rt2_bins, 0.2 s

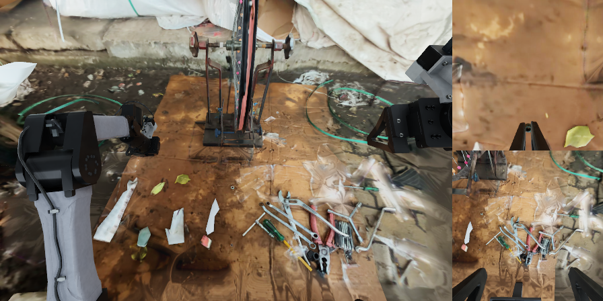R 275 -293 462, 47 0 -88, 2 -100 1, 92. L 527 296 86, 34 -9 -93, -2 -100 9, 8. Camera 52 5 711, 61 0 -79, 1 -100 0

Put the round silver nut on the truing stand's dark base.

0 128 128 128 128 128 128 0 139 110 129 125 118 120 247
